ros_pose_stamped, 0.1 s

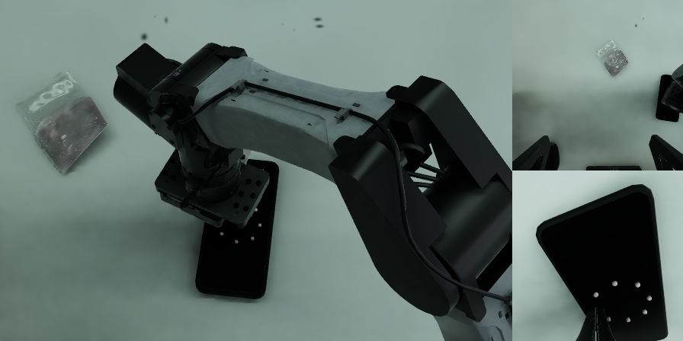R 282 40 27, -2 0 -100, -50 -87 1, 3. L 267 273 306, 45 1 -89, -1 -100 -2, 95. Camera -83 17 823, 47 -3 -88, -6 -100 0
right_pose: {position: {x: 0.2816, y: 0.0403, z: 0.0274}, orientation: {x: 0.967, y: -0.256, z: -0.008, w: 0.004}}
right_gripper: {position: 0.0028}
left_pose: {position: {x: 0.2670, y: 0.2734, z: 0.3064}, orientation: {x: -0.973, y: 0.008, z: -0.230, w: 0.008}}
left_gripper: {position: 0.0946}

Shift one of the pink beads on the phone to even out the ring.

right_pose: {position: {x: 0.2819, y: 0.0411, z: 0.0299}, orientation: {x: 0.967, y: -0.256, z: -0.008, w: 0.004}}
right_gripper: {position: 0.0141}
left_pose: {position: {x: 0.2669, y: 0.2734, z: 0.3065}, orientation: {x: -0.973, y: 0.007, z: -0.230, w: 0.007}}
